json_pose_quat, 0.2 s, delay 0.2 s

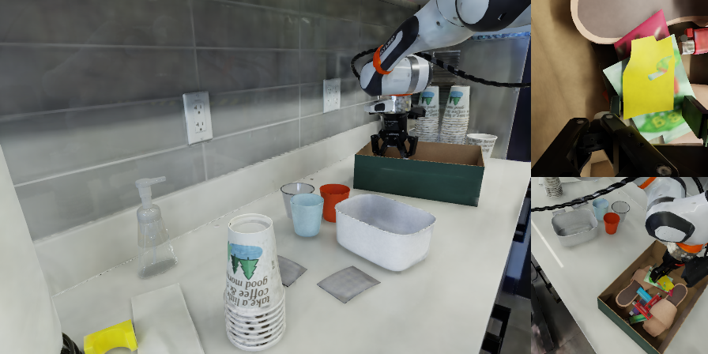R 619 -385 59, -7 4 -100, -99 -14 6, 58. Camera 84 534 373, 75 -58 -32, -62 -79 -4
{"arm": {"position": [0.619, -0.385, 0.059], "rotation": [0.006, 0.755, -0.655, -0.039], "gripper": 0.058}}

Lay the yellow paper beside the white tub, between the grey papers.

{"arm": {"position": [0.622, -0.389, 0.055], "rotation": [0.006, 0.756, -0.654, -0.028], "gripper": 0.028}}
